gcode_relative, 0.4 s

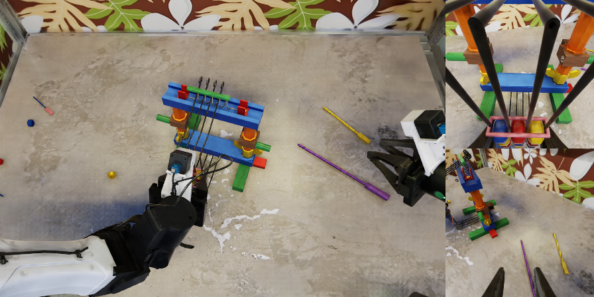R 277 -266 185, 69 60 -41, 65 -76 -1, 31. L 272 62 94, 88 -26 -40, -28 -96 1, 43. Camera -6 -5 720, 48 1 -88, 1 -100 -1

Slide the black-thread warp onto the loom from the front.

T1 G91 G1 X0.0 Y0.0 Z0.0 A0.0 B0.0 C0.0 S31.4
T2 G91 G1 X11.1 Y-3.4 Z1.0 A0.0 B0.0 C0.0 S0.0
